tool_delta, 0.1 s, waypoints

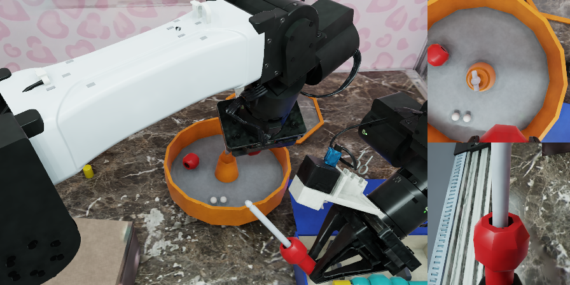R 123 397 203, -73 59 -35, -11 41 91, 15. L 57 375 385, -3 91 42, 98 -7 21, 35. Camera 543, 0 70 71, 100 0 0

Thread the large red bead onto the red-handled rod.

R500500501501499499485 L486469431490489486488
